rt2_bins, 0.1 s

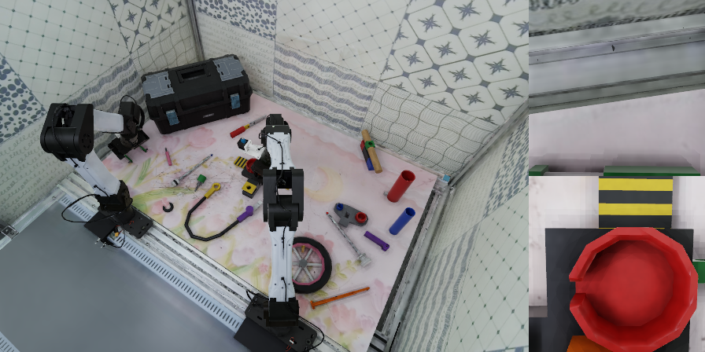R 388 7 50, 0 31 -95, 100 5 1, 57. L 218 513 15, 7 50 -86, 99 -15 0, 87. Camera -131 -339 964, 46 30 -84, 54 -84 0

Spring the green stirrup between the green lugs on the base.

0 128 128 128 128 128 128 93 128 129 129 130 128 129 7
